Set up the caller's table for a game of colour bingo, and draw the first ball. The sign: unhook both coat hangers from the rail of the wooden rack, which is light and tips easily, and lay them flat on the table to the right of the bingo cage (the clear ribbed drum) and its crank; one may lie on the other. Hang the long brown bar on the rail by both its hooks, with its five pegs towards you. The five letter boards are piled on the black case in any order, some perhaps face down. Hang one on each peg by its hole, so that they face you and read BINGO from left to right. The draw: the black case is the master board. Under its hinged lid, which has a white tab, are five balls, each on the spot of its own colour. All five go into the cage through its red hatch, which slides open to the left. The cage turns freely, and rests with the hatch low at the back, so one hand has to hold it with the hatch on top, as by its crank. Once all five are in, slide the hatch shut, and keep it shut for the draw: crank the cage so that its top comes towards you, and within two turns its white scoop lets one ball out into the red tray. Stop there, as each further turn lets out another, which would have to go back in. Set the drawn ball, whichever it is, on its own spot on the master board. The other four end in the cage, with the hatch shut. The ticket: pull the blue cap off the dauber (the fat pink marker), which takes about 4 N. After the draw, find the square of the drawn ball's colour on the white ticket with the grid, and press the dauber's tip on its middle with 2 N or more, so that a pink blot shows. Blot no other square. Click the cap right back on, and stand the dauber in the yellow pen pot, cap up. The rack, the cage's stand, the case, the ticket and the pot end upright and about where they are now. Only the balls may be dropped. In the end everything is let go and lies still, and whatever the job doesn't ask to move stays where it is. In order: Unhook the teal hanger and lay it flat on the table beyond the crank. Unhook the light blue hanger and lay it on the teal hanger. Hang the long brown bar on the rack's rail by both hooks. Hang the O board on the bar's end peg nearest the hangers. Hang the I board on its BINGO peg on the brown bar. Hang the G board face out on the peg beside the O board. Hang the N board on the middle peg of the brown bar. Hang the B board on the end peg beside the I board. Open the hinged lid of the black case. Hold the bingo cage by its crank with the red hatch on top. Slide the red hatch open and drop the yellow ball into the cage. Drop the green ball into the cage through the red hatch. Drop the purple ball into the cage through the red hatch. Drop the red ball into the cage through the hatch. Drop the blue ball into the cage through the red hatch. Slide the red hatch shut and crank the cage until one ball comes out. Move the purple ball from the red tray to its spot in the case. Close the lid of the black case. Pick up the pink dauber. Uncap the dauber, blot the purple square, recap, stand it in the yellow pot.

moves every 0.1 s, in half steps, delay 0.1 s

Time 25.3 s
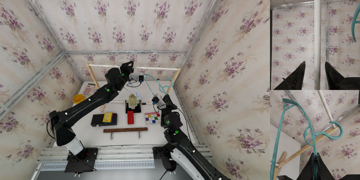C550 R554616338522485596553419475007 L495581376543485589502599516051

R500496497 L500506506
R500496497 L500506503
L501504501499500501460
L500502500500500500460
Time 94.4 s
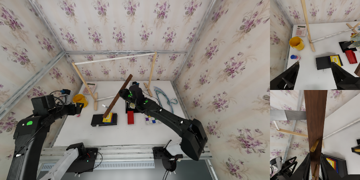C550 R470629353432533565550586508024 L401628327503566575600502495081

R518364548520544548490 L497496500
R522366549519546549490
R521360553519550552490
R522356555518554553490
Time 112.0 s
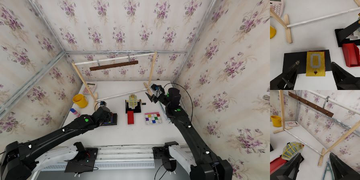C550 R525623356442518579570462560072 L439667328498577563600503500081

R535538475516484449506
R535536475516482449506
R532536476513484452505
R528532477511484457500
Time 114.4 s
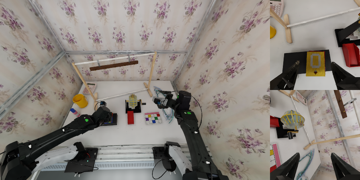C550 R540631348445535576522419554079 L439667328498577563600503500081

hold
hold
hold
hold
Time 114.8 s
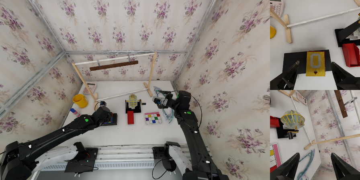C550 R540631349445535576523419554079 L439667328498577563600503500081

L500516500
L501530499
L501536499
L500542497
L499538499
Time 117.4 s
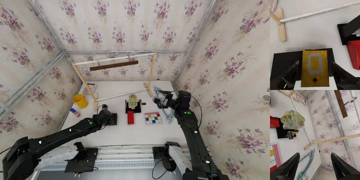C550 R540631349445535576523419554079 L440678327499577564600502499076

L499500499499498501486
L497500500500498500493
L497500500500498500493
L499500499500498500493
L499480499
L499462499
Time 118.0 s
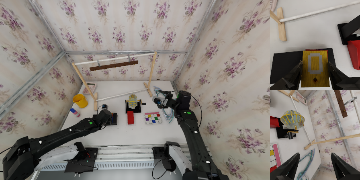C550 R540631349445535576523419554079 L440678327499577563600502499063

L503432494500500500490
L510404493503502500490
L529414473504508499490
L540444450503514500490
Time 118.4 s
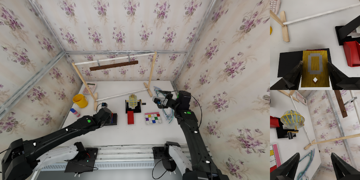C550 R540631349445535576523419554079 L440672327498578562600503499063

L528478449501510504490
L528496449501508504490
L535498453506506500490
L549502450507508498490
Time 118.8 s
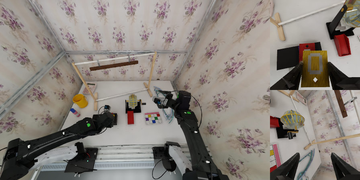C550 R540631349445535576523419554079 L448667318505579562599503488063

L553514454507506498490
L552526461506504500490
L552526467506502497490
L558530472506500494490
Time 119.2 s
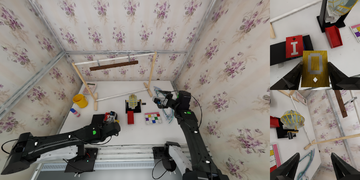C550 R540631349445535576523419554079 L458671309509579561598505480063

L562534477507500493490
L566536478507500493490
L563542484507500493490
L556540488507500490490
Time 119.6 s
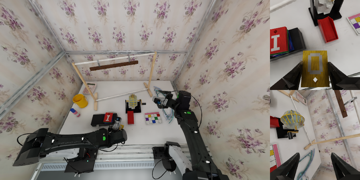C550 R540631349445535576523419554079 L467680303509580560597507476063

L548530497508498489490
L533526501508498489490
L518528504508498491490
L507528507507498493490
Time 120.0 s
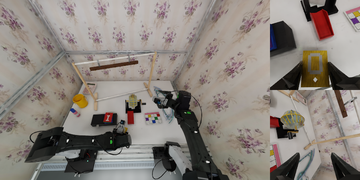C550 R540631349445535576523419554079 L473687301511579560597505476063

L504524507507498496490
L507518507507498496490
L507512507506498497490
L503512506506500497490
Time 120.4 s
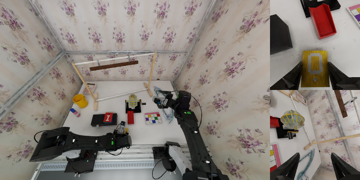C550 R540631349445535576523419554079 L473691301512579560597504476063

L500512506507500498490
L499514504
L499514504
L500506506
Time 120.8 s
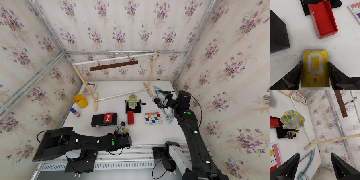C550 R540631349445535576523419554079 L474695301513579560597503476063

L499500504
L500496506
L497498506
L496498504
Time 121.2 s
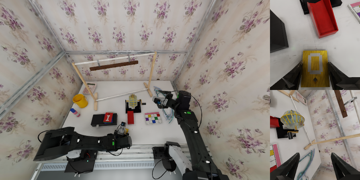C550 R540631349445535576523419554079 L474695301513579560597502476063

L496498504
L497498503
hold
hold
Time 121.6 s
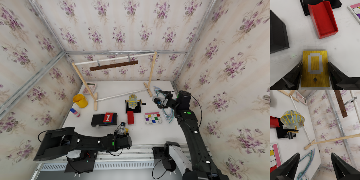C550 R540631349445535576523419554079 L474695302513577562597503476063

hold
hold
hold
R477514483490490493500 L500500500499500501520
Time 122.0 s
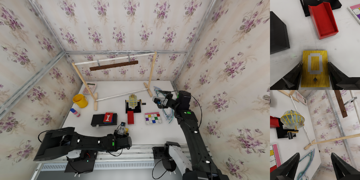C550 R540631349445535576523419554079 L474695302513577563597503477063

R456528468483480486500 L500500500499500501520
R457528467483480486500 L500500500499500501514
R451538458477476483500
R448546453474474481500
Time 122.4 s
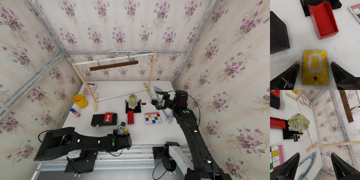C550 R535633346441540570516421559079 L474695302512577563597503477082

R454540458477476483500
R453544454476474482500
R451546450473472479500
R458538457479476482500
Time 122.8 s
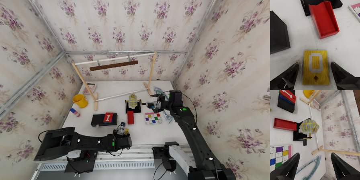C550 R527638341436553556500427568079 L473695302512577563597504477082

R457540453476474479500 L503474500
R454544447476472476500 L503448500
R461534457480476480500 L503452500
R467536457481478479500 L492434503
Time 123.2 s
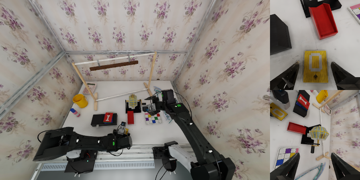C550 R518644335434563541483435574079 L474692302511577563597505477082

R471536458481478479500 L475428506500498497500
R465534458483476480500 L469424506
R465536455481474479500 L455426515501498499500
R468534455483474478500 L438438521503496503500
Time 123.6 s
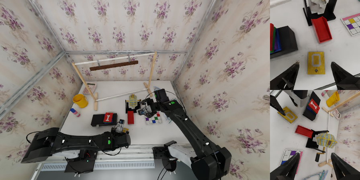C550 R511648331436572528468442575079 L472681302514576563597502477082

R467532457483474478500 L424446524504496504500
R468532455484474476500 L418450524504496504500
R470534454484474476500 L413456524503498506500
R471534452484472476500 L410460524503498508500
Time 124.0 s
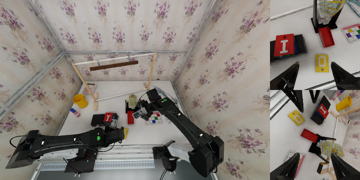C550 R505652327440578517455449573079 L465671306514575565598500480082

R485524463487480482500 L435478512502500507500
R487524465486480480500 L441480509500502508500
R484526462487478479500 L437480511500502508500
R473530457486472478500 L424468518500498506500
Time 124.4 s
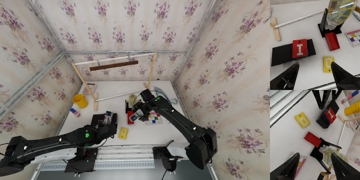C550 R500655323445583506443457570079 L454664310511572568598501482082

R485526461486480480500 L445476511
R490524462487480479500 L448476508500504503500
R488522461487478479500 L449472509500504503500
R478526456487472476500 L437458516
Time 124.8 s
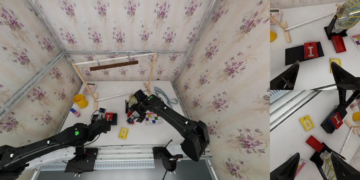C550 R494659319452588497431465563079 L442658313507572570599504486082

R490526462487478479500 L459464510
R494526460487478479500 L463460512501506499500
R492524459488476478500 L461458512501508499500
R484526454486472475500 L445450519503504497500
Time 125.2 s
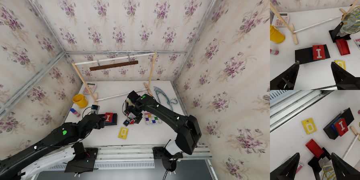C550 R488662316459591490422471556079 L433652316505571571599504489082

R492522459487478479500 L465460513504506496500
R497524460487478476500 L470456510506510494500
R498524459488476475500 L468452513506512494500
R488526455487472473500 L451444522506508494500
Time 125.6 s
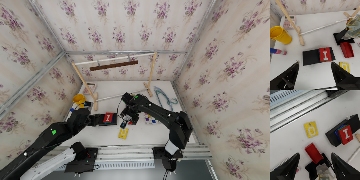C550 R483665313467593483414478547079 L423646319502570572600504493082

R501524459487478476500 L473454513507510493500
R507526462486480475500 L482452513508516494500
R507528462487480476500 L479452516508518494500
R498534456487476473500 L455438523511510494500
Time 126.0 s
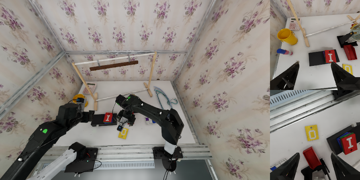C550 R478668310476595478409485538079 L414641321500569572600504496082

R506528459487480476500 L478450520510514496500
R512534464488484478500 L485452521510518496500
R518536470488486480500 L483452520510518496500
R515540470490488482500 L468446524511512494500
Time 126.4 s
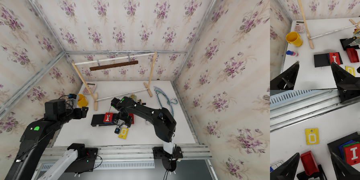C550 R475672307483595475405491531079 L406635324499568573600504498082

R514540469490488482500 L476448522513514496500
R515542473491490486500 L502462516511518497500
R518542476491494486500 L516474510511518497500
R522544477491496486500 L520480505511514497500
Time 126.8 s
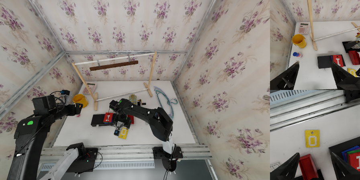C550 R474678305487595473404494527079 L399630326498568573600503500082

R525544477491496486500 L517478505511510497500
R525540477491496486500 L514478505511508497500
R522538477493496487500 L511478505511508497500
R522536477493496487500 L509480506511506497500
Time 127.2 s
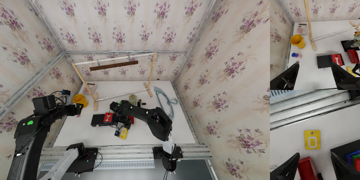C550 R474681305487596473404494526079 L399630326500568573600503497082

R524536476491496486500 L507482507510504498500
R525534477491496486500 L502486507508502500500
R525528477491498486500 L500490506
R528524477491498486500 L499494504
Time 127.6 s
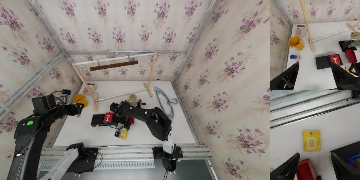C550 R473685305487596474404494526079 L401628327504566575600502494082

R527518476490498485500
R529518476490496485500
R529516476490496485500
R528514474488498486500
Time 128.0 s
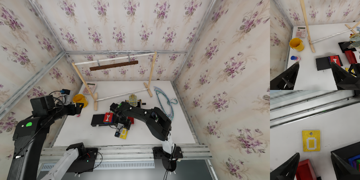C550 R473685305487596474404494526079 L401627327503564577600502494082

R528514477490498487500
R524510481491498489500
R515504487494498494500
R506500491
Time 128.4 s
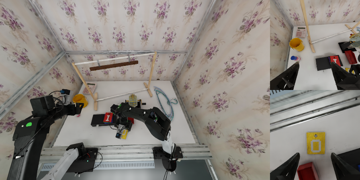C550 R476687303492595471403500525079 L401627327503564577600502494082

R501498496
R499496499
R497496500
R497496500
R497496500
R497496500
R497496500
R497496500
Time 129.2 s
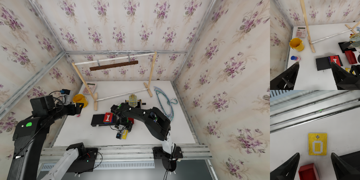C550 R477688302493595469403501524079 L401627327503564577600502494082

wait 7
R493516499
R489530497
R487536496
R487540496500500503500
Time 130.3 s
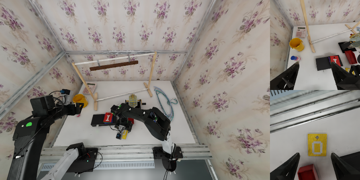C550 R476689302493595470403500524079 L401627327503564577600502494082

R489544497
R492546500
R492540500
R493536499
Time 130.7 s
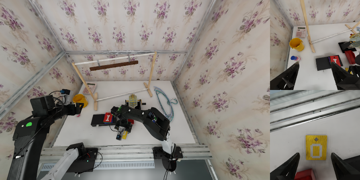C550 R475692301491595470403498523079 L401627327503564577600502494082

R494536497
R497538497
R499540499
R499532499
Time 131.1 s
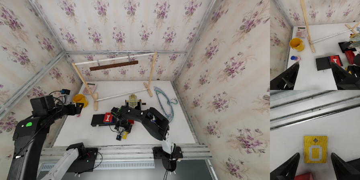C550 R475695301491595470403498523079 L401627327503564577600502494082

R497526500
R497520500
R499520499
R499520499
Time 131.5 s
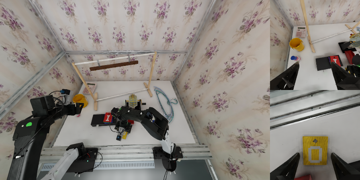C550 R475696301490595470403497523079 L401627327503564577600502494082

R499520499
R500516497
R499508499
hold
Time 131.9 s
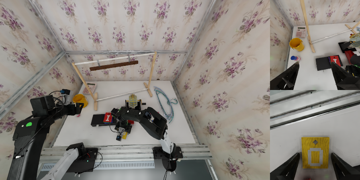C550 R475698301492595469403499524079 L401627327503564577600502494082

hold
hold
hold
hold
R501498499
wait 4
R500498500500498500475
R500498500500498500475
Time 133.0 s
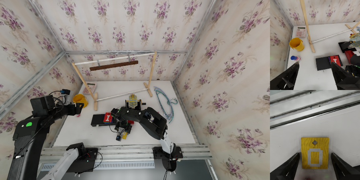C550 R474699301491595470403499524074 L401627327503564577600502494082

R501498501500498500486
R501498501500498500492
R500498500500500500492
R500498500500500500492
R500476500
R500454500
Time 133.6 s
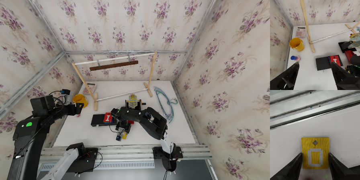C550 R475698301492595469403499524063 L401627327503564577600502494082

R500422506503502503490
R497396511504506507490
R503390523509518514490
R509392534513528518490
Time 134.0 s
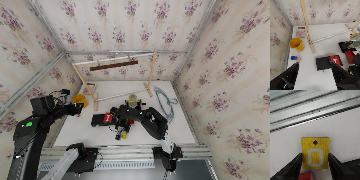C550 R475693301493595469403501524063 L401627327503564577600502494082

R515408545514540522490
R516424552514548522490
R516436555516552524490
R508440561519552527490
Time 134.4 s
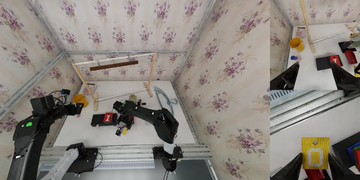C550 R477679306481595476408491537063 L401627327503564577600502494082

R504436565522552529490
R502434569523554531490
R502434572524554532490
R504434576526556531490
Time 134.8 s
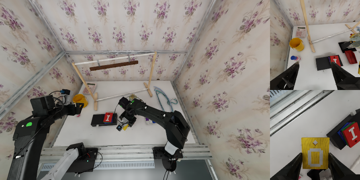C550 R481672313466593489422479559063 L401627327503564577600502494082

R504432579526556534490
R503430581526556534490
R505428581527556535490
R504424582526556536490
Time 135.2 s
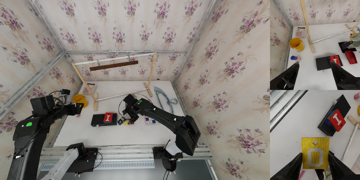C550 R483665320456589505441467574063 L401627327503564577600502494082

R504424582526554539490
R505420583526554542490
R505418583526554542490
R505414583526554545490
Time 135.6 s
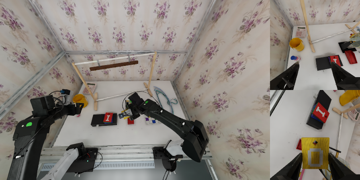C550 R486659327448583521465456583063 L401627327503564577600502494082

R505410583528552546490
R508408583526552548490
R510404585526550551490
R510400585528550552490
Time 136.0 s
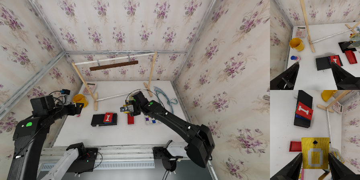C550 R488654335443573537490449585063 L401627327503564577600502494082

R511398583528548555490
R511394580529548556490
R514390580529548559490
R515386579528546560490
